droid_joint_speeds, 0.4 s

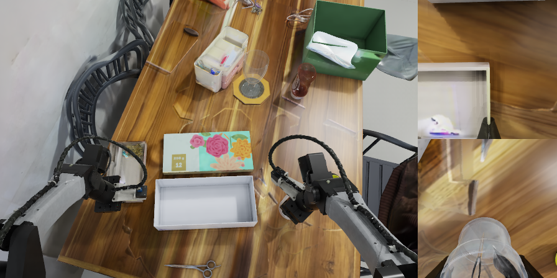R joints 6 88 49 -44 -4 -34, 267 -272 50, 12 9 -99, 64 -77 1, 67. L joints -7 104 61 -45 12 83, 304 239 24, 0 -21 -98, -100 0 0, 2. Camera 79 -26 897, 44 -1 -90, -3 -100 -1

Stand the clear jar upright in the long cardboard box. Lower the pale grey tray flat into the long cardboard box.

[0.01, 0.00, 0.02, -0.01, 0.01, 0.01, 0.35, -0.01, -0.22, 0.26, -0.56, 0.01, -0.34, 1.00]
